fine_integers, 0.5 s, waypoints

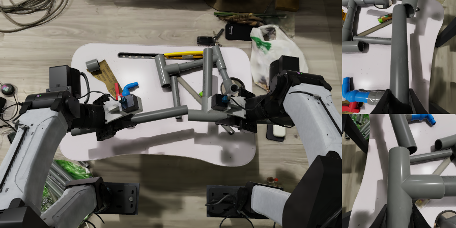R 221 -122 98, 1 66 -75, 100 -3 -2, 32. L 206 115 107, 15 -66 -74, -97 -22 1, 27. Camera 53 -5 734, 26 2 -96, 3 -100 -2
22105,-12221,9798,-18319,-17694,-6721,3161,20573,11523,10691,20074,-15961,7786,2652

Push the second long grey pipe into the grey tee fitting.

22376,-12241,9830,-18372,-17726,-6804,0,19604,12190,11165,20234,-15853,7575,0
